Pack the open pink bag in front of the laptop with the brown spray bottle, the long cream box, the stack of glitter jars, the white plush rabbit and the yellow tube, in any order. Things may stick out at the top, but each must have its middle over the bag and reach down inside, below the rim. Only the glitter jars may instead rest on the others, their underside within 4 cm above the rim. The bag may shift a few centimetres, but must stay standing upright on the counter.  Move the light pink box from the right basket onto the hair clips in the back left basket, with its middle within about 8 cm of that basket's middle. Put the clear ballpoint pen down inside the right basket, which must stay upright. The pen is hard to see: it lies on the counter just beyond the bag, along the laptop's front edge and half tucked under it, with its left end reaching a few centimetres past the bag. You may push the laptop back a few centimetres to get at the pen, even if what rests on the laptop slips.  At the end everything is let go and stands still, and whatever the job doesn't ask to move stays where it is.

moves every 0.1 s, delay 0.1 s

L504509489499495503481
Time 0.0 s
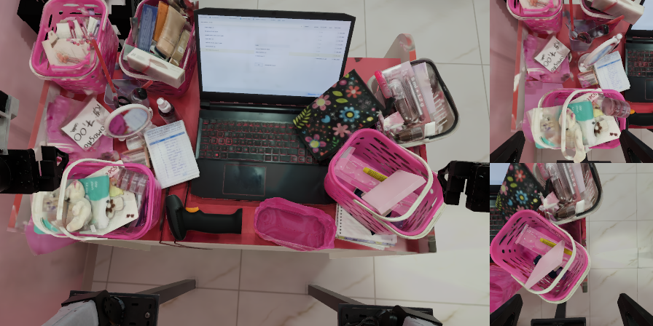C574 R590643281503591542600500492095 L410639291501588548600501496094

L508518478498490505481
L510520473498488506489
L506516469500483507480
L503516470501480509480
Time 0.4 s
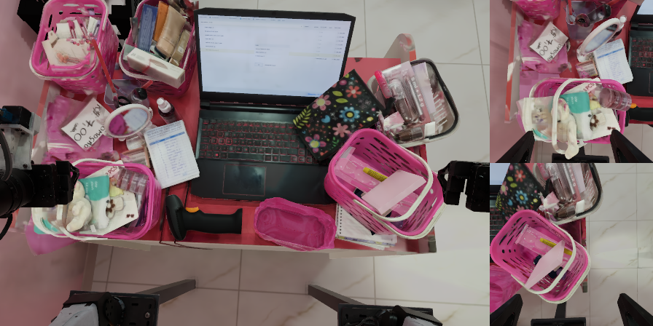C574 R590643281503591542600500492095 L414646285496590544600504499072

L501518473501481508489
L499519473500479508481
L496517474500479508481
L497517475500480508489
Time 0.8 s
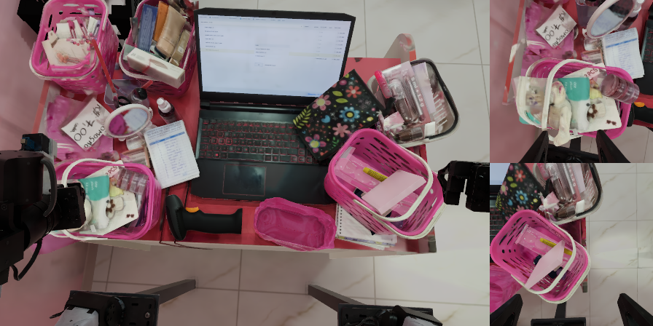C574 R590643281503591542600500492095 L418653276484589543599512511043

L495513477500482507500
L490512484500485506494
L486511489501487505494
L486512492501491505500
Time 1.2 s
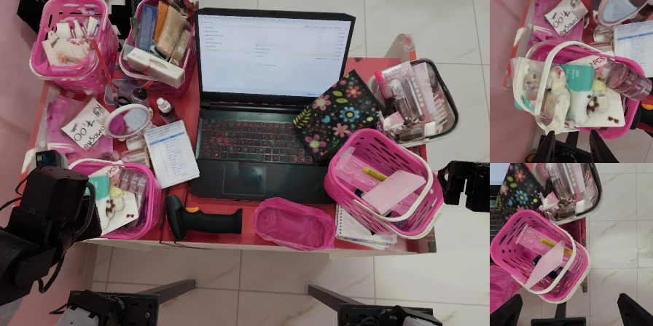C574 R590643281503591542600500492095 L420658271475589539596517523034

L489509495501494504500
L491506498502495503500
L492505499502496503500
L493506498501496503500
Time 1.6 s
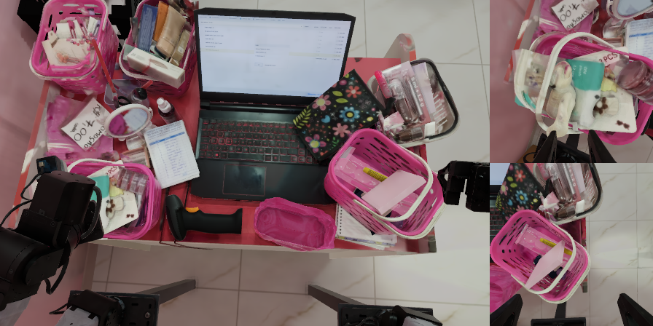C574 R590643281503591542600500492095 L418662270472588538594519527032

L492506498501496503500
L493503498501497503500
L493501498501497503500
L493499497501497503500
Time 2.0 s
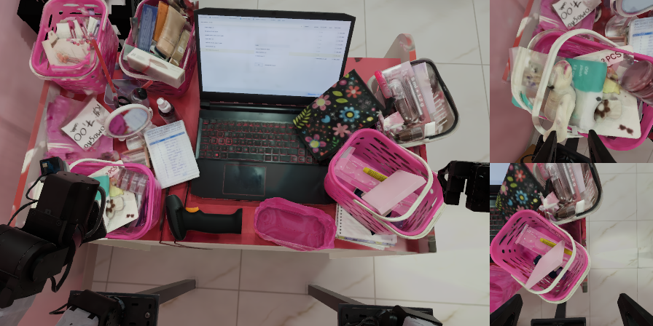C574 R590643281503591542600500492095 L418664271471588537594519528032

L493498497501498503500
L493499496500498503500
L494499496500498503500
L494499496
